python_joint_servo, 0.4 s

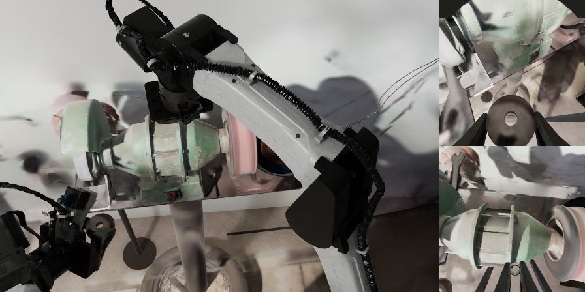R joints 36 118 131 -80 16 31, 403 18 258, 47 0 -88, 3 -100 1, 10. L joints 22 61 27 -18 44 42, 273 202 118, 67 -48 -57, -58 -81 1, 53. Camera -74 43 765, 60 -12 -79, -20 -98 0
right.servo_j([0.635, 2.068, 2.295, -1.390, 0.277, 0.546])
right.gripper.move(0.010)
left.servo_j([0.382, 1.066, 0.463, -0.313, 0.771, 0.726])
left.gripper.move(0.053)

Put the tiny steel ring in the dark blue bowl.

right.servo_j([0.494, 1.896, 2.129, -1.363, 0.187, 0.338])
right.gripper.move(0.004)
left.gripper.move(0.013)
